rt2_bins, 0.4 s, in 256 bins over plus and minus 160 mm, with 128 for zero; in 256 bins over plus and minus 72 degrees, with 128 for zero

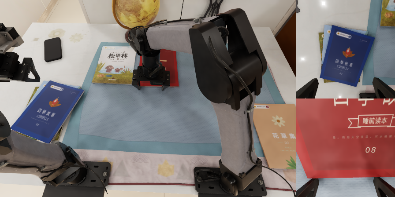R 329 14 12, 0 0 -100, 0 -100 0, 92. L 233 399 177, 25 -1 -97, 0 -100 1, 91. Camera -45 -5 545, 51 5 -86, 5 -100 -2

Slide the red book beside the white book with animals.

0 130 128 128 128 128 128 0 128 128 128 128 128 128 0
